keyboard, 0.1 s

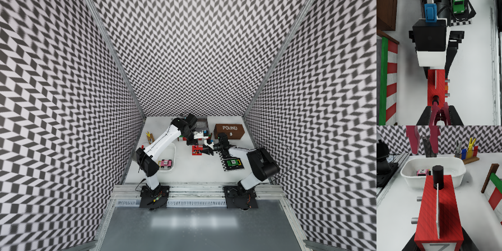R 96 762 380, -96 26 1, 1 1 100, 34. L 54 647 372, 49 87 -1, 0 -1 -100, 18. Camera 896, -1 77 63, 100 1 0

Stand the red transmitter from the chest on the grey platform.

R> x34 L> d3 f1 x6
